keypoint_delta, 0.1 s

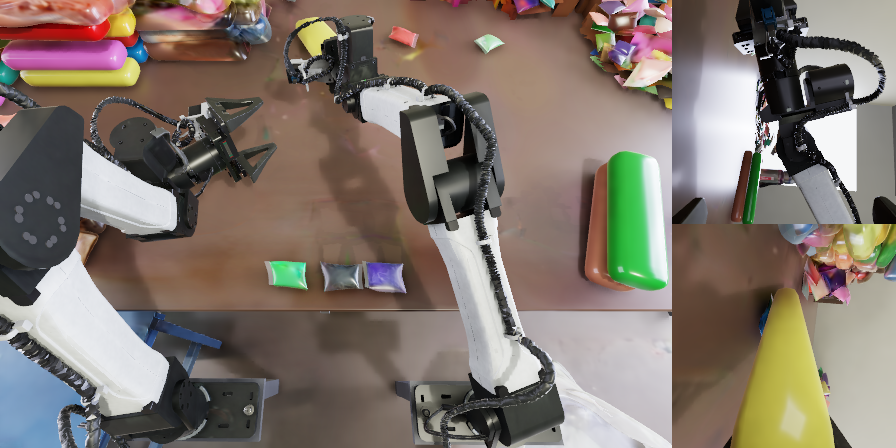R -14 464 638, -30 32 90, -10 -95 30, 34. L -126 407 371, 79 1 61, -5 -99 9, 93. Camera 549, 0 91 42, 100 0 0

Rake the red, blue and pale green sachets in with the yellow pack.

R512478460501507490506573476 L500500500500496501500505500
